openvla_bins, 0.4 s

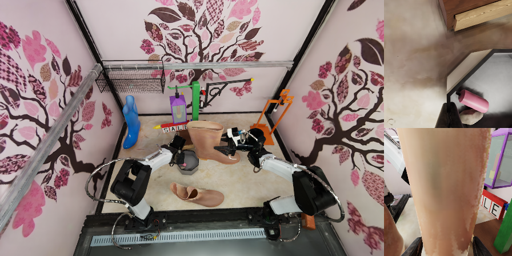R 123 74 772, -99 -8 11, 13 -77 62, 54. L -92 194 945, 3 32 95, 100 7 -5, 3. Camera 911, 0 -64 -77

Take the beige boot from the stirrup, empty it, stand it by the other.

128 128 128 128 128 128 40 128 126 127 128 128 128 0
